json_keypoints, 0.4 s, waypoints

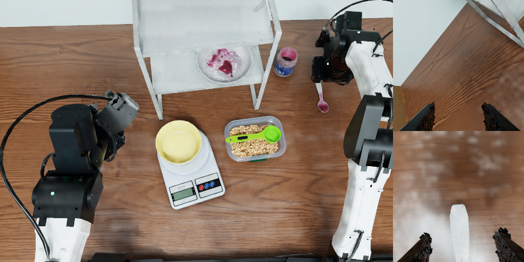R 530 -306 33, 21 0 -98, -1 -100 0, 45. L 319 253 281, 81 8 -58, -41 -64 -65, 35. Camera 33 40 911, 36 3 -93, -1 -100 -3
{"right": {"points": [505.4, -305.9, 150.1, 530.4, -273.7, 32.7, 529.9, -338.3, 32.6]}, "left": {"points": [221.7, 243.9, 350.2, 308.0, 235.4, 262.8, 330.3, 270.7, 298.9]}}

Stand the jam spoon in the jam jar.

{"right": {"points": [501.7, -306.3, 132.1, 523.8, -272.5, 14.4, 524.0, -338.4, 14.0]}, "left": {"points": [221.6, 243.9, 350.1, 307.9, 235.2, 262.7, 330.4, 270.8, 299.0]}}
